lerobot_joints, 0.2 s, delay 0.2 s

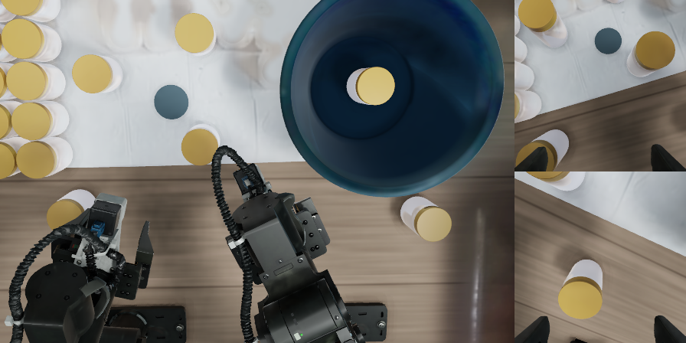R joints 26 81 72 -73 -1 1, 235 -62 164, 12 8 -99, 43 -90 -2, 75. L joints -5 56 56 -59 4 10, 242 149 194, 52 -11 -85, -26 -97 -4, 74. Camera 431 -17 855, -18 -3 -98, 0 -100 3
{"right_j1.pos": 25.8, "right_j2.pos": 80.7, "right_j3.pos": 72.4, "right_j4.pos": -73.4, "right_j5.pos": -1.2, "right_j6.pos": 0.8, "right_grip.pos": 79, "left_j1.pos": -5.2, "left_j2.pos": 55.8, "left_j3.pos": 56.4, "left_j4.pos": -58.7, "left_j5.pos": 3.5, "left_j6.pos": 9.6, "left_grip.pos": 79}

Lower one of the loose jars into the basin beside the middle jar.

{"right_j1.pos": 31.3, "right_j2.pos": 100.3, "right_j3.pos": 92.0, "right_j4.pos": -77.4, "right_j5.pos": 0.5, "right_j6.pos": 13.2, "right_grip.pos": 79, "left_j1.pos": 18.3, "left_j2.pos": 49.9, "left_j3.pos": 49.1, "left_j4.pos": -59.3, "left_j5.pos": 16.6, "left_j6.pos": 29.0, "left_grip.pos": 79}
